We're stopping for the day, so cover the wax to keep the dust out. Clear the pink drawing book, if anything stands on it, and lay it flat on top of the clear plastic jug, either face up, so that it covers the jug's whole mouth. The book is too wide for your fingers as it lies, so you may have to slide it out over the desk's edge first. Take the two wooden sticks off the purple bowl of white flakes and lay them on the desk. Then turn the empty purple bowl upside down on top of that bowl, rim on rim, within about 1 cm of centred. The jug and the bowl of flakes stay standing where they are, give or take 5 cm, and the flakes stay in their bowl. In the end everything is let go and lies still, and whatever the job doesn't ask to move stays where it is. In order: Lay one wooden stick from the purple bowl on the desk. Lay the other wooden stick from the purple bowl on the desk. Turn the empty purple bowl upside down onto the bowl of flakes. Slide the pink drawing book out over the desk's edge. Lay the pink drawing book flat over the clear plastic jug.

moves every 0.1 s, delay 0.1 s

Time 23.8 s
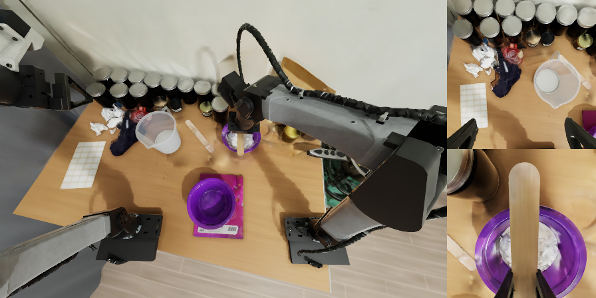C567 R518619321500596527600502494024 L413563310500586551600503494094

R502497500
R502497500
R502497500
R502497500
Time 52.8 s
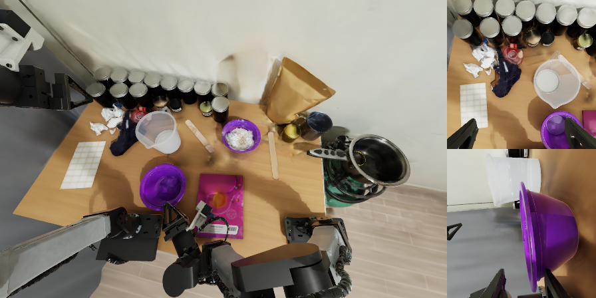C567 R455624256447508584499599489044 L413563310500586551600503494094

R509507505503505494500
R509507505503505494500
R508507505503505494500
R508507504503505494500
R507507504502504495500
R506507503502504495500
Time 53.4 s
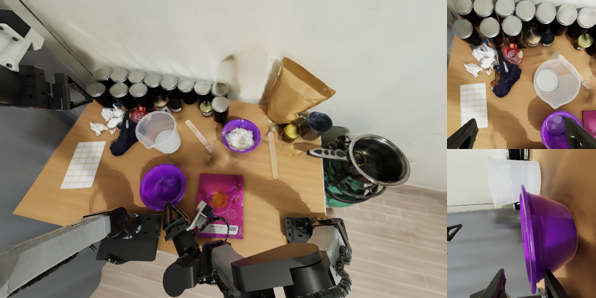C567 R456624256448508585499599490044 L413563310500586551600503494094

R506506503502504495500
R506506503502504495500
R505505503502503496500
R505505503502503496500
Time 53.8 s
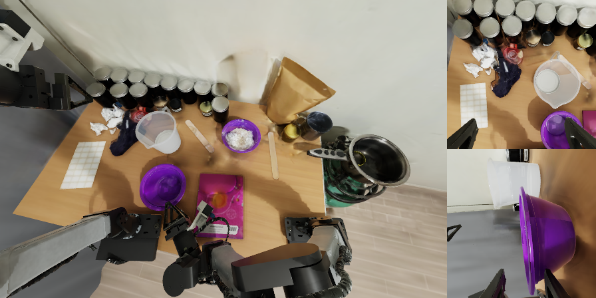C567 R456624256449509586501600490044 L413563310500586551600503494094

R505505503501503497500
R505505503501503497500
R505505503501503496500
R505505503501503497500
R505505503501503497500
R504504502501503497500
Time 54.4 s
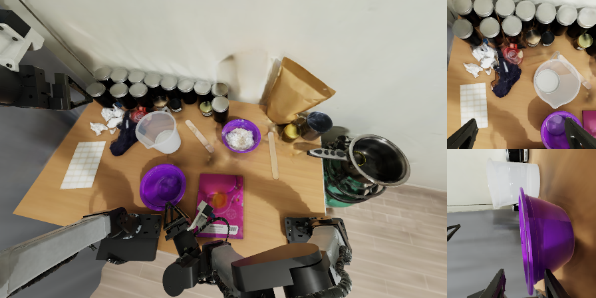C567 R456624256449509586501600490044 L413563310500586551600503494094

R504504502501503497500
R504504502501503497500
R504503503501503498500
R504503503501503498500
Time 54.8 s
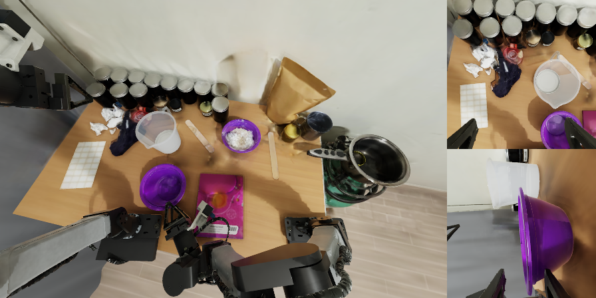C567 R456625256449509586502600491044 L413563310500586551600503494094

R504502503501503498500
R503503502501502498500
R503502502
R503502502
R503502501
R503502501
R503502502
R503502502
R503502502
R503502501
R500500500501502500489
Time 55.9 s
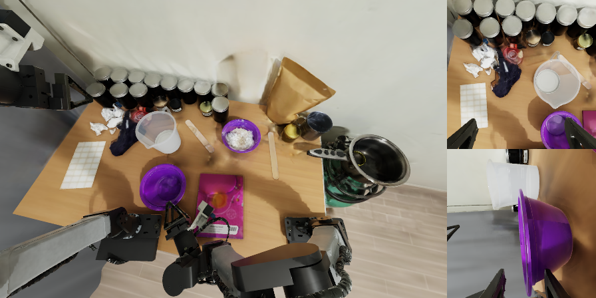C567 R457625257450509586502600491044 L413563310500586551600503494094

R497499497501502501489
R497499497501502501489
R497498497500502501495
R500500498501502499500
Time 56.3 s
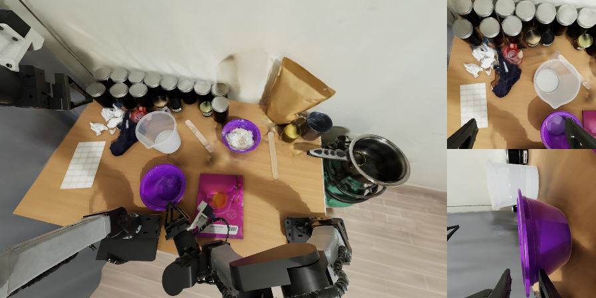C567 R456625257450509586502600491030 L413563310500586551600503494094

R503503498
R503502498501501498471
R502502498501501498471
R502502498501501498489
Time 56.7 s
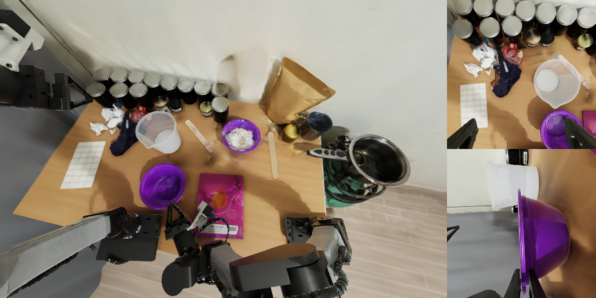C567 R456625257451509587502600491007 L413563310500586551600503494094

R502502498
R502502498
R502502498
R502489498500501500498
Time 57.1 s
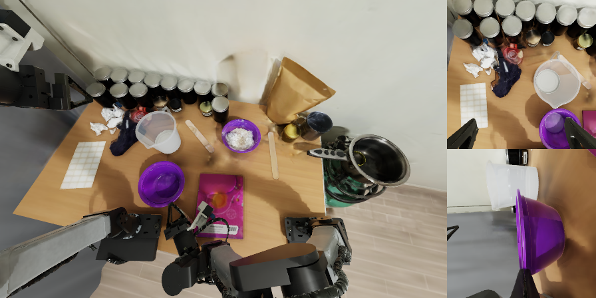C567 R457626257451509587503600491003 L413563310500586551600503494094

R501476498500501502498
R500458499500501503498
R499441500499501504498
R500449500499501504498
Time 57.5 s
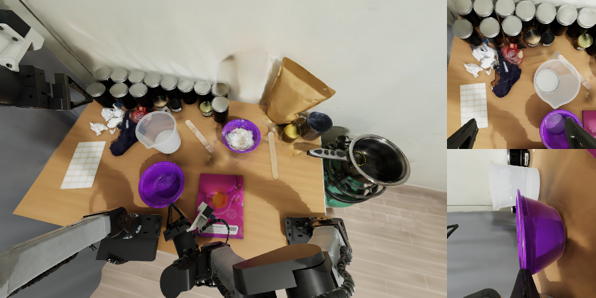C567 R457623256451510587505600492003 L413563310500586551600503494094

R500468500500500503498
R501490500
R501501500500500498498
R501502500
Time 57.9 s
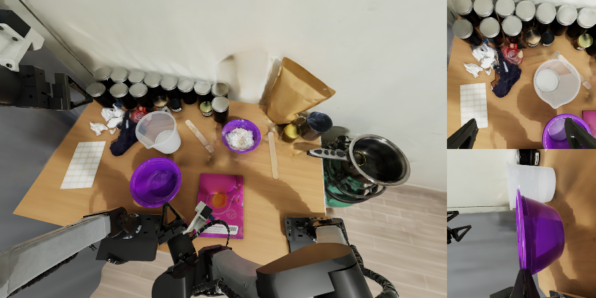C567 R457614256452509587502600491003 L413563310500586551600503494094

hold
hold
hold
hold
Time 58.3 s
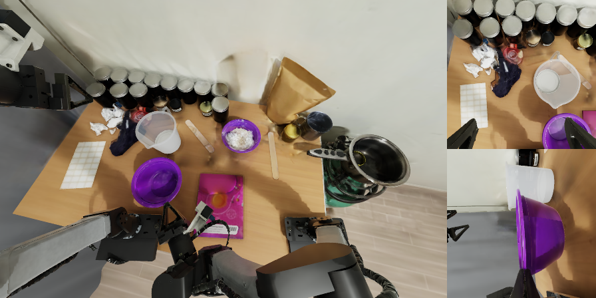C567 R457614256452509587504600492003 L413563310500586551600503494094

R500498500
R500498500
R500498500
R500498500
